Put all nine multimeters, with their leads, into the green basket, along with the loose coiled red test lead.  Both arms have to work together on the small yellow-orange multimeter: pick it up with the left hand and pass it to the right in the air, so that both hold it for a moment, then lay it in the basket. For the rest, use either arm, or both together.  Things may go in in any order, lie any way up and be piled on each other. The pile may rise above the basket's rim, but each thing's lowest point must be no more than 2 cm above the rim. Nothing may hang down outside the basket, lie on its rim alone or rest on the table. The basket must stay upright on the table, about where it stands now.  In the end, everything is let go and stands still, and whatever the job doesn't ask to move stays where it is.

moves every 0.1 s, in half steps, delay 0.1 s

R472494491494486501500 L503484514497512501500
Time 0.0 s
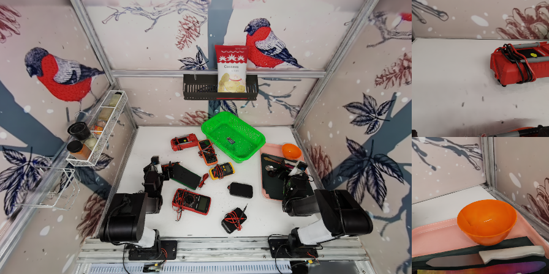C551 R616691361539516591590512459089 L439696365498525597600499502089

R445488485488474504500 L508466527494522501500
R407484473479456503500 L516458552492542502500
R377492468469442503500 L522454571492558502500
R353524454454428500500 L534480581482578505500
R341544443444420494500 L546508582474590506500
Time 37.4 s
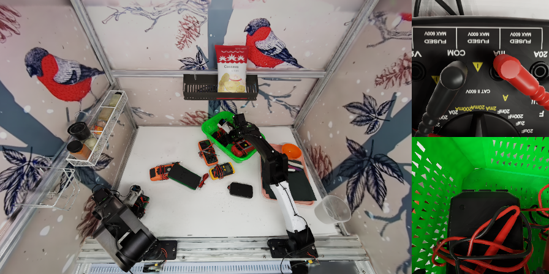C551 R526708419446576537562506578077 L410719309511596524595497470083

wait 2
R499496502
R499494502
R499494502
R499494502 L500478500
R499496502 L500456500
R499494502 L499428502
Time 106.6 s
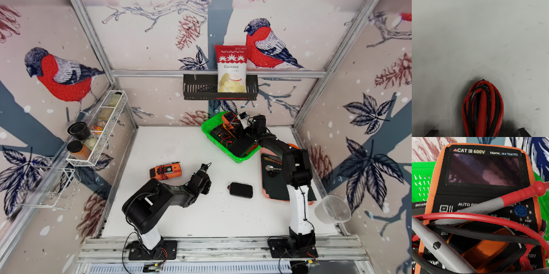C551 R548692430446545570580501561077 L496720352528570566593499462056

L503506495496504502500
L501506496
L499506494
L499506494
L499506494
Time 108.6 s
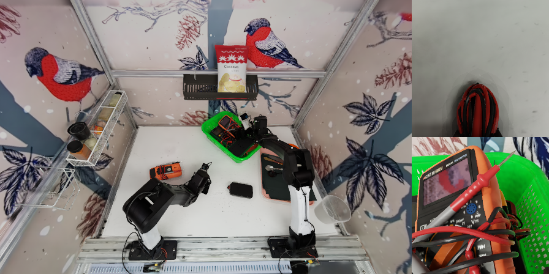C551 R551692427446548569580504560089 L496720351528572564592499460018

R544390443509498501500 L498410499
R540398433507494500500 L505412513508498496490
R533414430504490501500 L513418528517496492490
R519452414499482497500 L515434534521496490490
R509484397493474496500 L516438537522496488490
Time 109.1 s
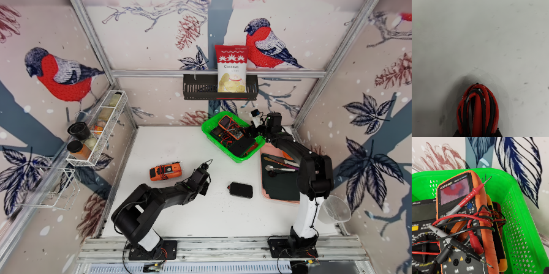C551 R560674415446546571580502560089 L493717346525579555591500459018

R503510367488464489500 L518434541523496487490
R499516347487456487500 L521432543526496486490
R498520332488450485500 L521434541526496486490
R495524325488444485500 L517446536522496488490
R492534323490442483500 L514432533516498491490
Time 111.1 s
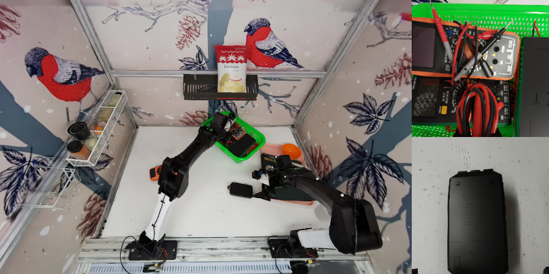C551 R558701333434575510516501599089 L529679404545568558574509433018

R494504491 L501548491487508505490
R496504492 L502542494488508504490
R496504495 L501540496491506503490
R496502495 L502542497491506503490
R498500496 L499544497491504503490
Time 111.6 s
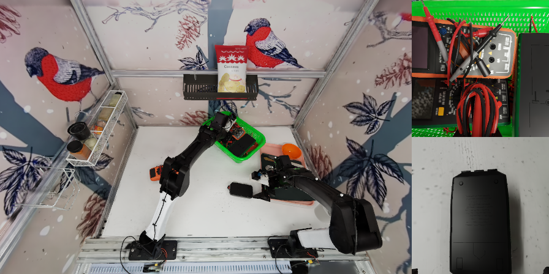C551 R558702333434575508514502599089 L529680404545569556572508432018

L499536497491502503490
L498522496
L499504497
L500490500
L502488501
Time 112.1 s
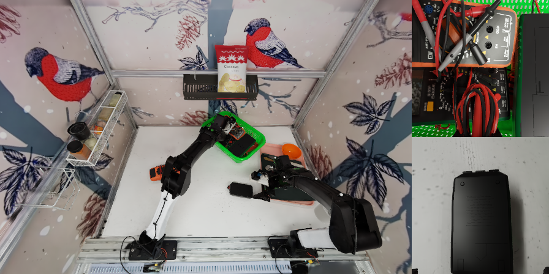C551 R558702332434575508514502599089 L529686403544573552572506430018

L502490501
L502490501
L500490500
L502490501
L502490501
L500490500
L500492500
L500494500
L500494500
L500494500
L500494500
L500494500
L500494500
L500494500
L500494500
L500494500
L500494500
R482522505 L501502503504486498490
R466542508499498502500 L503510507504470498490
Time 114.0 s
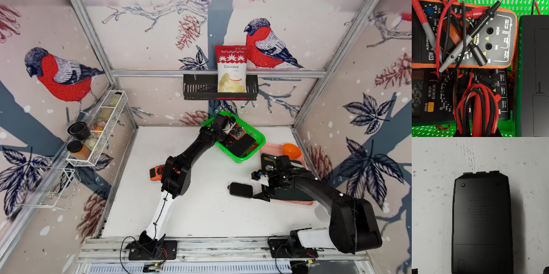C551 R557702332434574508514502599089 L529685403544572553572506431018

R458556508 L500520510505454496490
R462554513 L507522512504446493490
R467544521506504502500 L508528513504440493490
R469540525509504501500 L503534517504436493490
R472542524508504498500 L499546523505438496490
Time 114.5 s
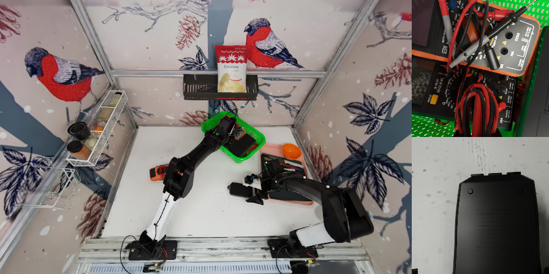C551 R550712331433574503511506599089 L530686403529569566589507454018

R474542521508504498500 L498564525501442498490
R482530519508506498500 L497582522497456501490
R492516519507506497500 L499590516494468506490
R497506519507506497500 L499592509493480507490
R499504516506504499500 L500586507493488507490
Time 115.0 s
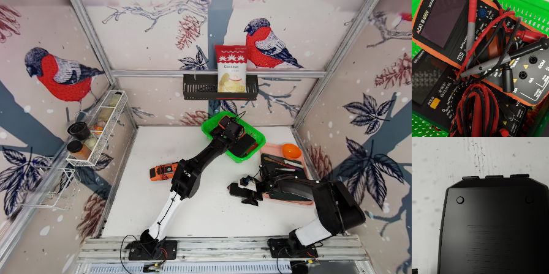C551 R547717332432573504511504599089 L532691407514566574597505477018

R498504513504504498500 L500574500493492507490
R499506512 L500560500494494506490
R500504510 L502552501494496506490
R501504506 L503550499496496507490
L503550499496496507490
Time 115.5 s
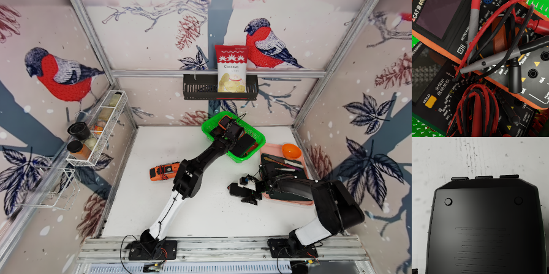C551 R547718334433574506513503599089 L532693408513566574598505478018

L501554496494496506490
L501548496494498506490
L499530497
L495522497
L495518497
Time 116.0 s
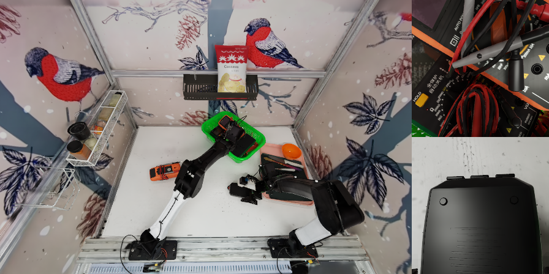C551 R547718334433574507513502599089 L532698408511567573598506480018

L497514498
L497512498
L498512496
L498510496
L498508496
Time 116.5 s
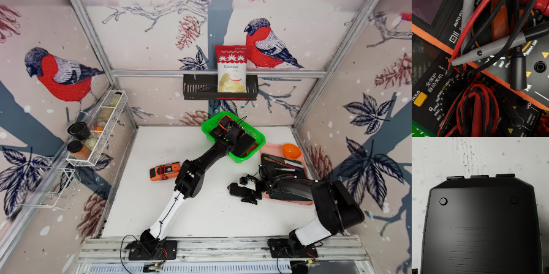C551 R547718334433574507513502599089 L532699407511568573598506480018

L498508496
L498508496
L498508496
L498506496
L498506496
L498506496
L497506498
L498506496
L497506498
L497506498
L497506498
L498504499
L498504499
L498504499
L498504499
L499504497
L499504497
L499504497
hold
L498504499
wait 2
R500498500500500500460 L499502497500500500520
R500498500500500500460 L499502497500500500520
R500498500500500500460 L498500499500500500516
R499498502500500500460 L499494502
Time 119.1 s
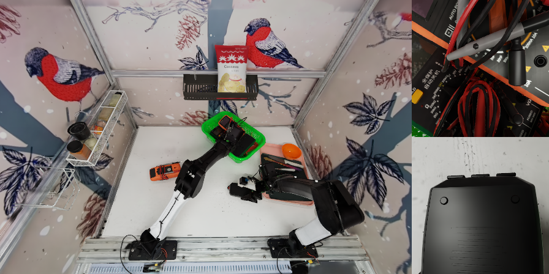C551 R547718334433574507513503599069 L532700407510568573598507480036

R499498502500500500460 L501496498
R499498502500500500460 L501496498
L501496498
hold
L501472496
L498448492
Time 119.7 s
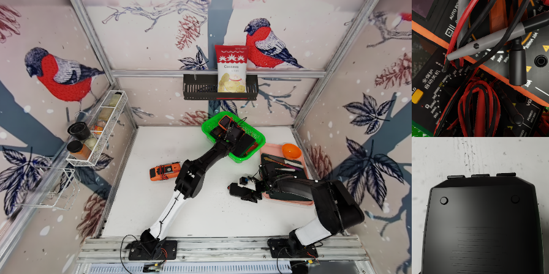C551 R547718334433574507513503599069 L532700407510569572598507479036

L499448494
L500452500
L504452508509498494500
L507454512510498492500
L505454513510498492500
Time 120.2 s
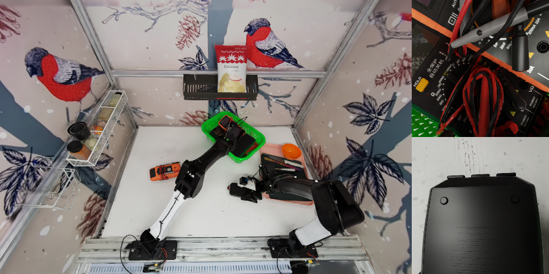C551 R547718333433574506513503599069 L531699404509572569597509478036

L505454513510498492500
L507436504513498492500
L505422496514498490500
R501478503 L501398481513498492500
R501456503 L498370467513498492500
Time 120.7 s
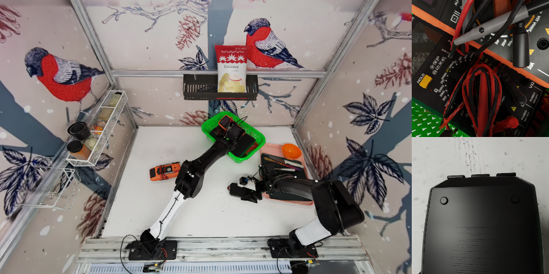C551 R547718333434575506513504599069 L530697403508573567597510478036

R501428503 L496358463514498490500
R498406506506500502490 L491364463514500490500
R498426503506500502490 L481398470513502492500
R501460498 L475432476512504493500
R504490491 L459458479509512494500
